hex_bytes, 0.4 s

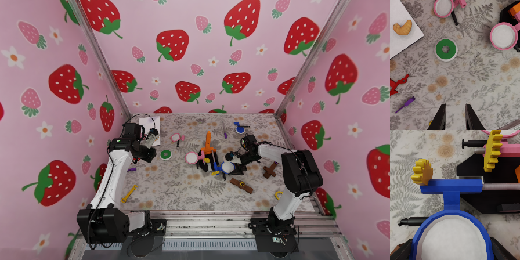R 187 835 405, -70 71 -7, -11 0 99, 81. L -217 683 403, 22 89 39, 90 -3 -44, 24. Camera 886, -1 78 63, 100 1 0

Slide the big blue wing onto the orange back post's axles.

7FD8917FE80080080094A800800800800800800C12
